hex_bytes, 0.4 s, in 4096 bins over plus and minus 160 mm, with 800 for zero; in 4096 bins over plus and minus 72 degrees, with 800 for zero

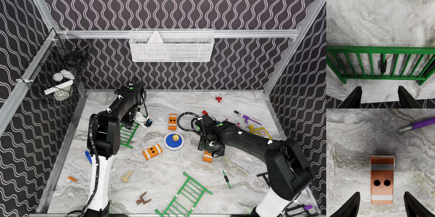R 215 828 428, 9 96 25, 95 -1 -30, 65. L -186 830 587, -26 96 11, -33 2 -94, 56. Camera 891, -1 78 63, 100 1 0

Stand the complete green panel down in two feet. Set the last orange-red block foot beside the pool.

8008008008008008004C07F68068048027FE80567C
